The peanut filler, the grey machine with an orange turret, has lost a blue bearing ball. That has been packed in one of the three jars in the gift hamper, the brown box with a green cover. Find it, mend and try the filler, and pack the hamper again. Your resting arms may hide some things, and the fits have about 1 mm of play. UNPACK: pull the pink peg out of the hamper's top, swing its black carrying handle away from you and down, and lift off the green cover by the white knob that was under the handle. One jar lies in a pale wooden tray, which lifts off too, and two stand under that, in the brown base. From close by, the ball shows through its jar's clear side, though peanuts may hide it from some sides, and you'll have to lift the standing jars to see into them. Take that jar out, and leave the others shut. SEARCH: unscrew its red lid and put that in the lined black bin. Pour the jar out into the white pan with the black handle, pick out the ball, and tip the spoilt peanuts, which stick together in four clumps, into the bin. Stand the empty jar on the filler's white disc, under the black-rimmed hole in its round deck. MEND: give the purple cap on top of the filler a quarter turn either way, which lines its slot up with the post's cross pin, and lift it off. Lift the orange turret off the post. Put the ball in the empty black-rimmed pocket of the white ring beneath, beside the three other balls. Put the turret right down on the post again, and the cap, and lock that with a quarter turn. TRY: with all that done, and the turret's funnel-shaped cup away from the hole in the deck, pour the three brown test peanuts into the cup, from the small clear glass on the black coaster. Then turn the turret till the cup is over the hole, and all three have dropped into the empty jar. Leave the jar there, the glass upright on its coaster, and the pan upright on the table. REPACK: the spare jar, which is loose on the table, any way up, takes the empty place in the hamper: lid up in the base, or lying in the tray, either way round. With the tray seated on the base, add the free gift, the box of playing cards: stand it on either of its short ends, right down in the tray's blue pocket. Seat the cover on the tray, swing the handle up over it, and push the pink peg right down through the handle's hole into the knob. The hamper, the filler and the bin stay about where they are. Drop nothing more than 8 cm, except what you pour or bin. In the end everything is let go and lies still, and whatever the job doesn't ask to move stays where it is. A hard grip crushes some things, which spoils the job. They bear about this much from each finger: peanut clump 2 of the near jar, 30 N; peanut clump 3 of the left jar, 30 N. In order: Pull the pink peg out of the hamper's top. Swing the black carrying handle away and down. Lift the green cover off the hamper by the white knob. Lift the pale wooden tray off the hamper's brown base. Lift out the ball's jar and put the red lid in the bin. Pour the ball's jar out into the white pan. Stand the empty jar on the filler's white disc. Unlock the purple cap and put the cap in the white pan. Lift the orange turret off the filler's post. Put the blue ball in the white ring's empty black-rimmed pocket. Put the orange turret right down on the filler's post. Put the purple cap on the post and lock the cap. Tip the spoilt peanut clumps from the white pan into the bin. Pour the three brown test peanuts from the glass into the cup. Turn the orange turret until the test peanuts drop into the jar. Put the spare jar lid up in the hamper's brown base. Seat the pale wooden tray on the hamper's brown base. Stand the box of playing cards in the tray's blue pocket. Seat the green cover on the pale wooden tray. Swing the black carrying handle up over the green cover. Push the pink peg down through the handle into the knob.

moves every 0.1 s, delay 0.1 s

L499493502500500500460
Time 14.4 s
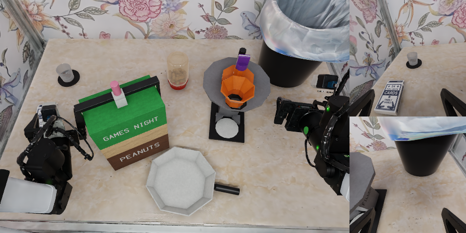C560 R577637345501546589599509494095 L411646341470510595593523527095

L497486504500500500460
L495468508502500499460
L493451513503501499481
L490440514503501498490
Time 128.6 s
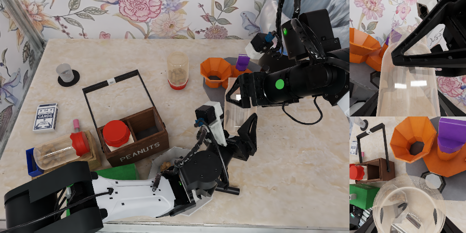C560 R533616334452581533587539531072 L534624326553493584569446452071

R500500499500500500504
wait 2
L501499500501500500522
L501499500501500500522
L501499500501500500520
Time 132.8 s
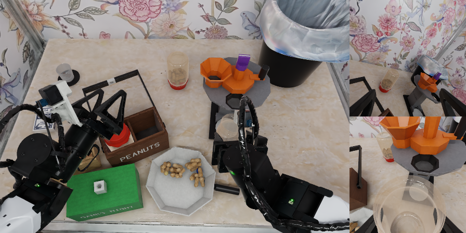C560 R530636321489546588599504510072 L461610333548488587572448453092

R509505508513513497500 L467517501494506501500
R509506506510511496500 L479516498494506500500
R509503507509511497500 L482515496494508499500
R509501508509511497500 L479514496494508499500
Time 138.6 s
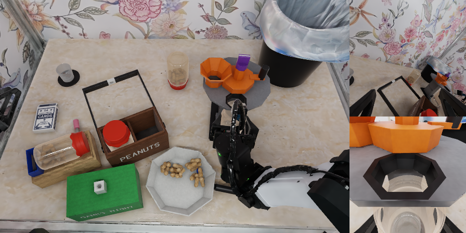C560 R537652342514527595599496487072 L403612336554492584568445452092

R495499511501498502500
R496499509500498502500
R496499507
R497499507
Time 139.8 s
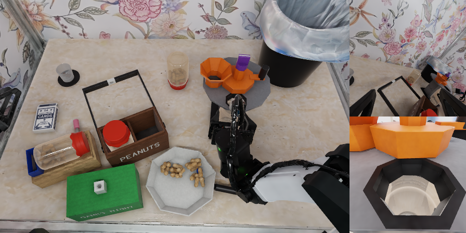C560 R536652345512527596599498489072 L403612336554492584568445451092

hold
R500499500500500500518
R500499500500500500518
R500499500500500500512
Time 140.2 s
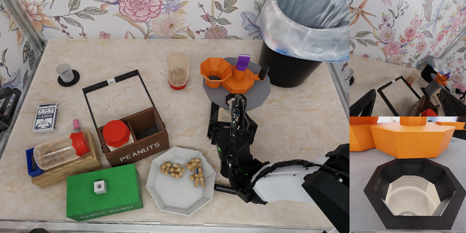C560 R535652345512527596599498489083 L403612336554492584568445451092

hold
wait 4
R499497492
R498494484
R497490471
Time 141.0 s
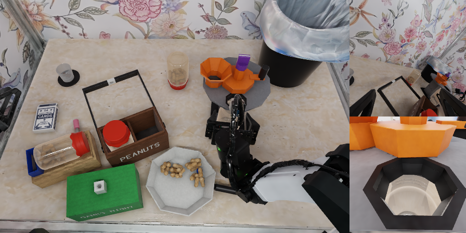C560 R535652345511527596599497489089 L403612336554492584568445451092

R498487459
R502493466
R506497472499504500500
R509500476498505499500
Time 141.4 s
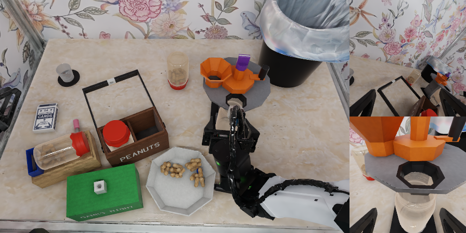C560 R532646336508525596600500492089 L403612336554492584568445451092

R509495477498504499500
R507488480498503499500
R510478488498503500500
R510470493497503500500
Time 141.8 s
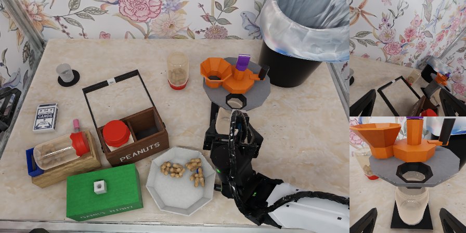C560 R533642331509527596600500491089 L403612336554492584568445451092

R508456504496502501494
R507448512494501501494
R508450524488501500488
R507457530483499498488
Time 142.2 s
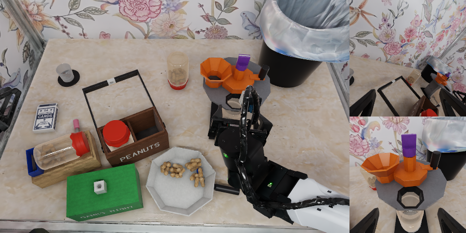C560 R535622336510527596599505488080 L403612336554492584568445451092

R505468534479498497488
R503481534476496495488
R500502522478496494488
R499515509482496495488
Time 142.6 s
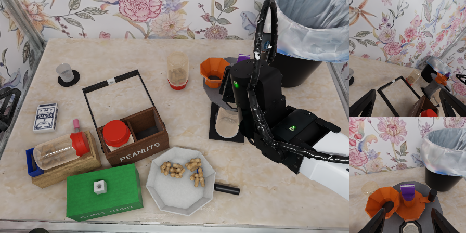C560 R537605349511537592599505486063 L403612336554492584568445451092

R498520500486496496488
R499514502490497497491
R500505506494499499500
R499502504497500500500
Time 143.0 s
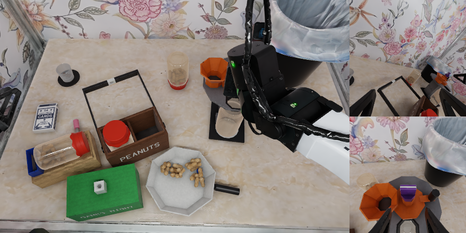C560 R537608351510549587599500489048 L403612336554492584568445451092

R498502502
R498504501
R498503501
R498502501
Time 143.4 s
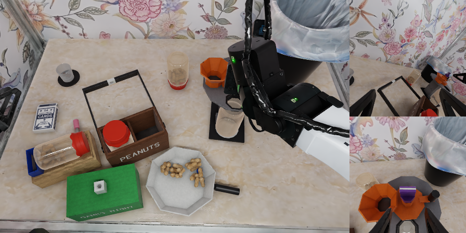C560 R537609351510550586599500489048 L403612336554492584568445451092

R498501501
R498501501
hold
hold
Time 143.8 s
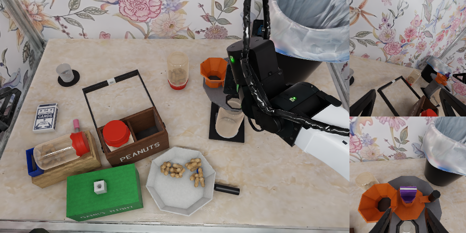C560 R537609352510551586599499489048 L403612336554492584568445451092

hold
hold
R500502504
R501504508
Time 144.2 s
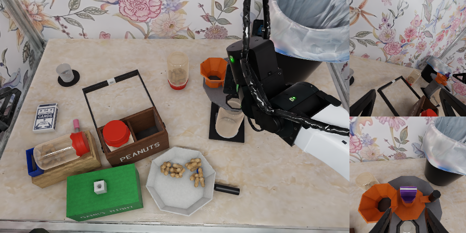C560 R537609352510551586599500489048 L403612336554492584568445451092

R501507514
R502508518
R502505519501501501500
R501502517
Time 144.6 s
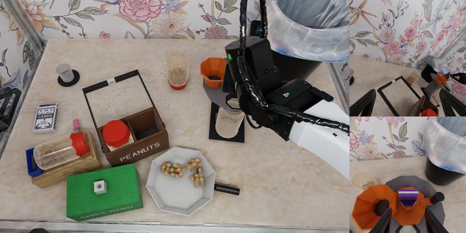C560 R537613355511552584599499488048 L403612336554492584568445451092

R501500514
R501499512
R501500512
R501500511
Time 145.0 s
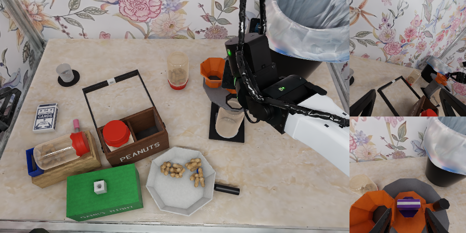C560 R538614359511553584599500487048 L403612336554492584568445451092

R501500511502500499500
R501500510
R501498508
R502497506
